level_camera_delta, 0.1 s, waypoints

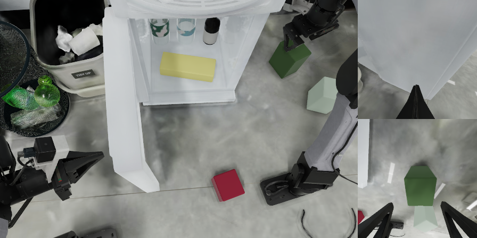R 357 599 471, -3 100 -1, 89 3 45, 91. L -169 506 107, 87 24 43, 47 -13 -87, 0. Camera 745, 0 94 35, 100 0 0

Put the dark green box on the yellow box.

R505503503500498496501 L500499499500500501500
